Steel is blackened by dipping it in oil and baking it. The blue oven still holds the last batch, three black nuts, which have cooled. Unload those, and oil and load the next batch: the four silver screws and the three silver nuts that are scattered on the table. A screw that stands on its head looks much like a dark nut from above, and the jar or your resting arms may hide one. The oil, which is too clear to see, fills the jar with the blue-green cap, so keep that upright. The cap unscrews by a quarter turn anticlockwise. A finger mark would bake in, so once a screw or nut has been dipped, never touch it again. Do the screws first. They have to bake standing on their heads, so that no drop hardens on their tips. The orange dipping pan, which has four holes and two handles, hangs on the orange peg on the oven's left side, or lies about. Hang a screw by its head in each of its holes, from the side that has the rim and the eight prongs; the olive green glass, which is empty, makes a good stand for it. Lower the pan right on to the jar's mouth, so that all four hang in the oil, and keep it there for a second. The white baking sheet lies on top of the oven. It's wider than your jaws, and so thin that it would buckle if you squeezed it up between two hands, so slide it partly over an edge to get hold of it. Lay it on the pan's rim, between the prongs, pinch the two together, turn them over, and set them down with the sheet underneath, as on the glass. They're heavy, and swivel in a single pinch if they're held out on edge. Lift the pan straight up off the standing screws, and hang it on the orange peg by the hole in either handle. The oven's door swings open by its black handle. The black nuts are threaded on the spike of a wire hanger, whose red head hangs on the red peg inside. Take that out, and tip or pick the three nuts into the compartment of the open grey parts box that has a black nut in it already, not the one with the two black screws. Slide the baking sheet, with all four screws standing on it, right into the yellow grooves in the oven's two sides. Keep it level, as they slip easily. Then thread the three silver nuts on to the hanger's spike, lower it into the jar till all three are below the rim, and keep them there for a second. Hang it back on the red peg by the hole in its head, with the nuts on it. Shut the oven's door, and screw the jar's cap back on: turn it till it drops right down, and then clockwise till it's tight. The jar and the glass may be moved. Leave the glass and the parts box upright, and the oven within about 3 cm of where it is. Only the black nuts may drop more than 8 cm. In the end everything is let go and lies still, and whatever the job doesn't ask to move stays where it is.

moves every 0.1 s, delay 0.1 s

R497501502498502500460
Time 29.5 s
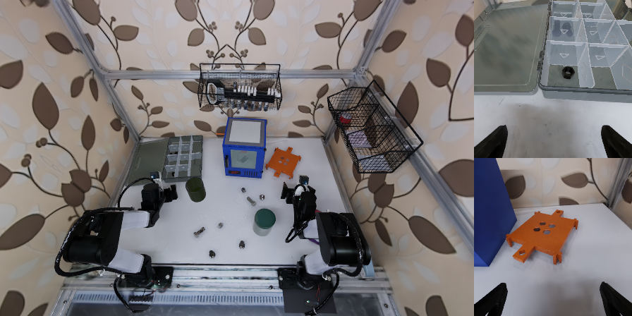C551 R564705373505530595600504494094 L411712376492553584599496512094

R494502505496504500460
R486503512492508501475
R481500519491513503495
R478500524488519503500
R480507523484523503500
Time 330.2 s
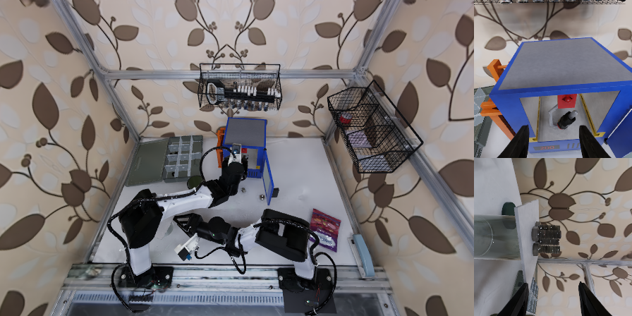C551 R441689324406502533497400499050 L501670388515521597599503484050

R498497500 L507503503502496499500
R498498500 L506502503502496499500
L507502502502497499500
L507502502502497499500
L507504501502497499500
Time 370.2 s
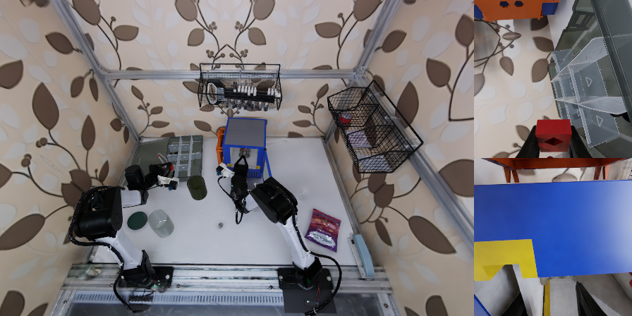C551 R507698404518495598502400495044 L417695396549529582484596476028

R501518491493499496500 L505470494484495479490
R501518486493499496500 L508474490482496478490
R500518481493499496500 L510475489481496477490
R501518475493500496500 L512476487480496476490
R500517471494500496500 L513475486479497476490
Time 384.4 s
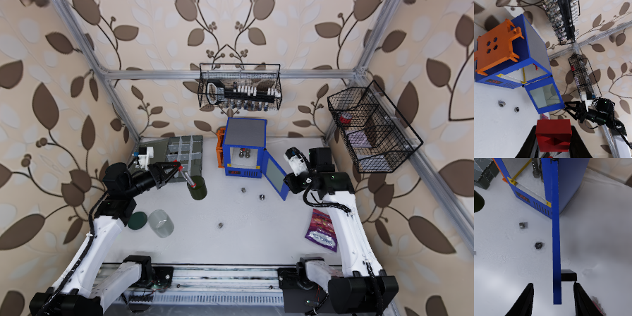C551 R547665353472578556588498547040 L447643357578509562531408475028

R466499478492495495500
R463511480490496495500
R466519485490499494500
R469524489491501494500
R470527492492502494500
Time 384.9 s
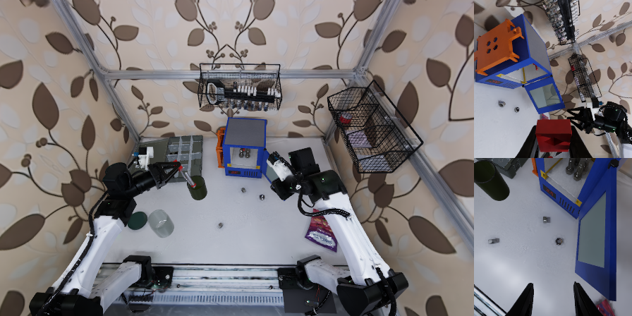C551 R532663344469583547581497558040 L447643357578509562531408475028

R471531492492502494500
R479528496494503495500
R478528498495503495500
R474527498496502495500
R467530495496500495500
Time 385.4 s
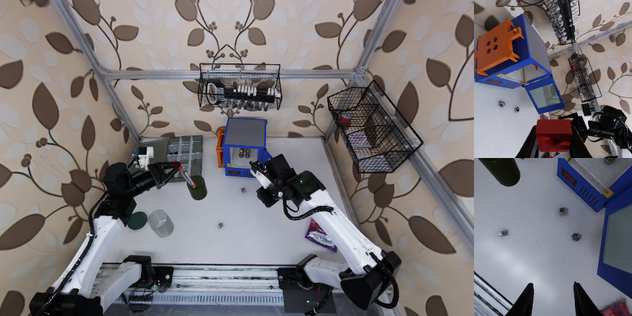C551 R520672339473589537578498563040 L447643357578509562531408475028

R474527497496501496500
R475527497497501496500
R473527497497501496500
R466531494496499495500
R473527496496500495500
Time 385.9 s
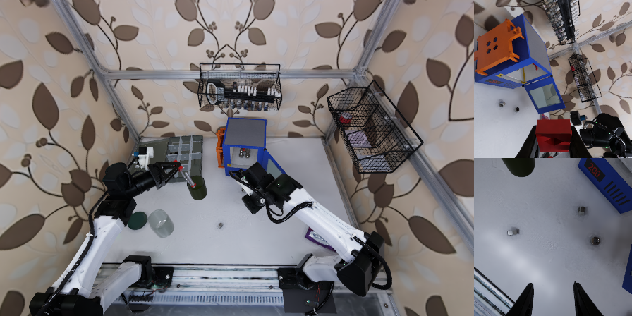C551 R507680335475592530574498567040 L447643357578509562531408475028

R474527496497501495500
R472527495497500496500
R467530493497499496500
R473525496497500497500
R474525497498500497500
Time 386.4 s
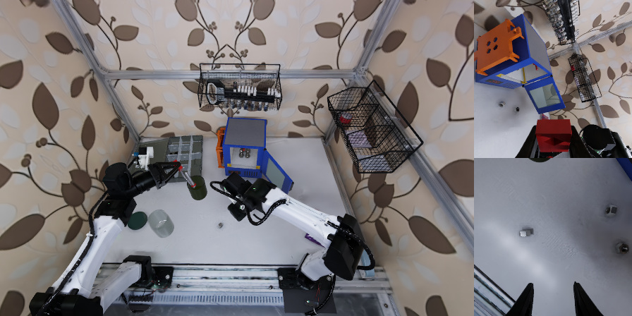C551 R498690332479595524571498571040 L447643357578509562531408475028

R474527497498500498500
R470531495498499497500
R475526496
R479524498499500499500
R482519499500500500500
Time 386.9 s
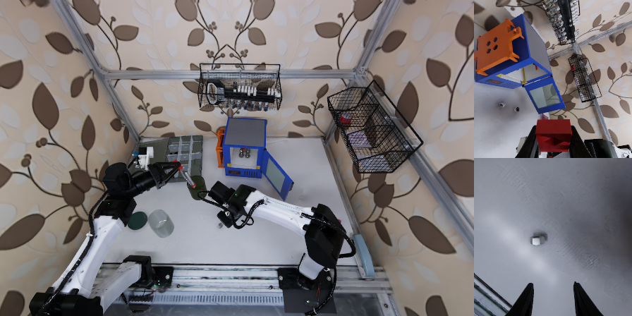C551 R489700329483597518568498573040 L447643357578509562531408475028

R484520499
R486521497499500498500
R489520497
R491518497
R492515497
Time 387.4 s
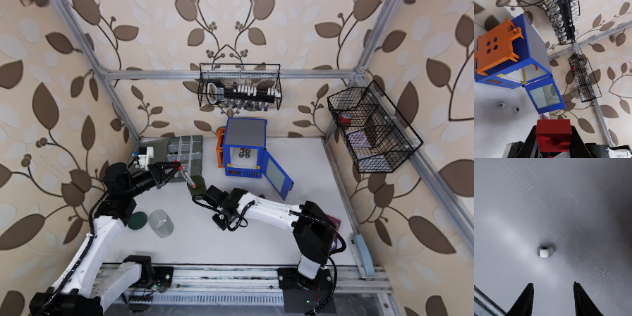C551 R484706329483597518567499574040 L447643357578509562531408475028

R493515497499500498500
R494515497
R495516497
R495513497
R496510497
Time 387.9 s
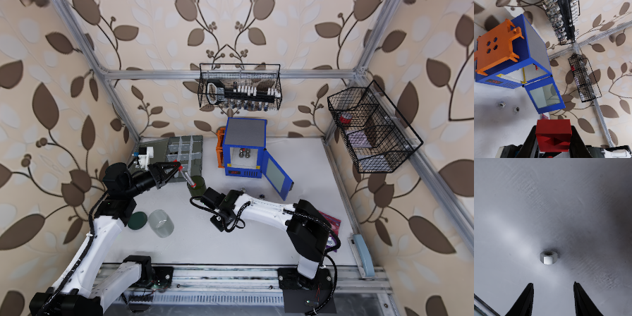C551 R482709329483597517567499575040 L447643357578509562531408475028

R497509497
R498509497
R499509497
R500508498
R501505499
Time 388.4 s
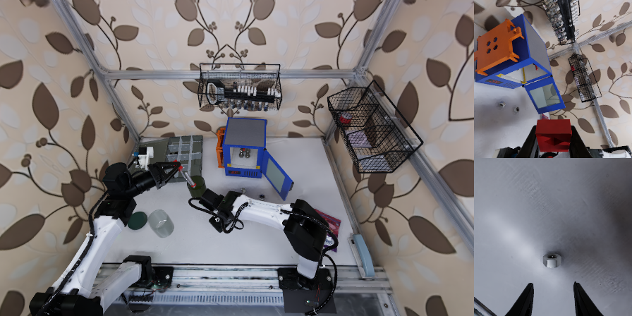C551 R481711328483597516567499574040 L447643357578509562531408475028

R501502500
R502502500
R502502500
R502502499
R502501499
R502501499
R502502499
R502501500
hold
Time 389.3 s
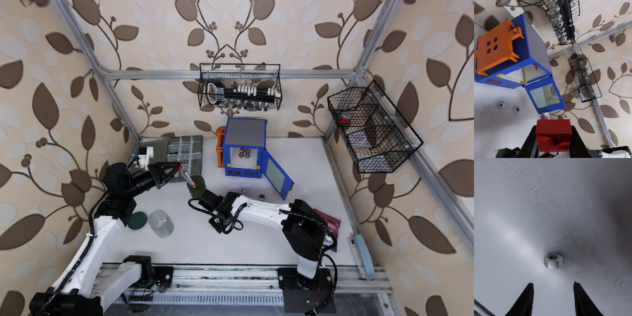C551 R481711328484597516567499574040 L447643357578509562531408475028

hold
hold
R500503500500500500517
R499507500500500500517
R498513501500501500509
R496518503
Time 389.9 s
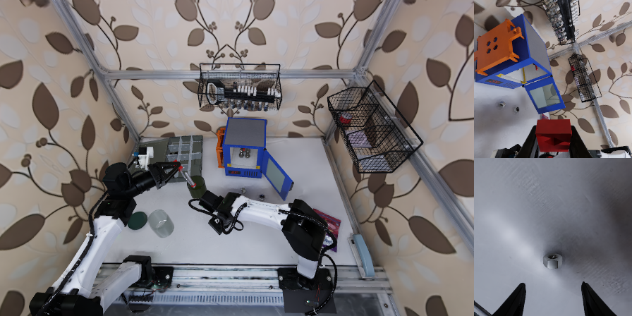C551 R481712327484597516567499574056 L447643357578509562531408475028

R495513503
R494511503
R494509504
R494510504501502502500
R496509503
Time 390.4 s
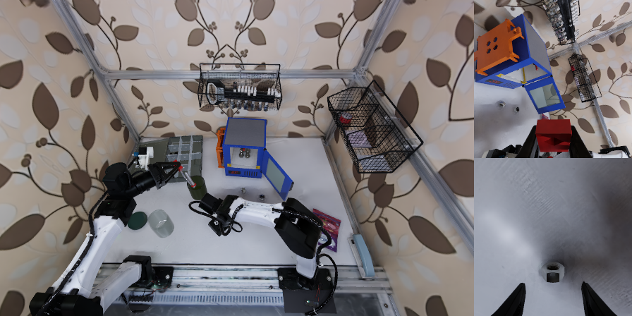C551 R481718328485598516568498574056 L447643357578509562531408475028

R496507503
R496506504
R496507504
R496509503
R497508503
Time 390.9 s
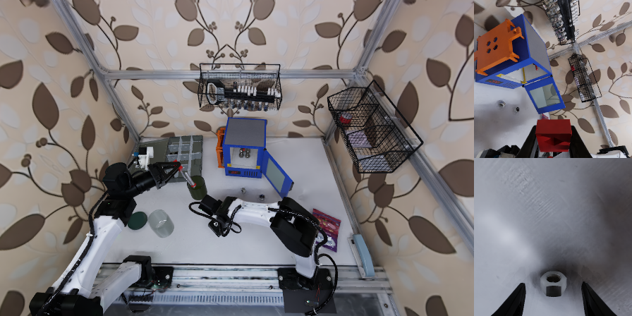C551 R480721329485598516568498573056 L447643357578509562531408475028

R497504503
R497501503
R498500503
R498500502
R499500502
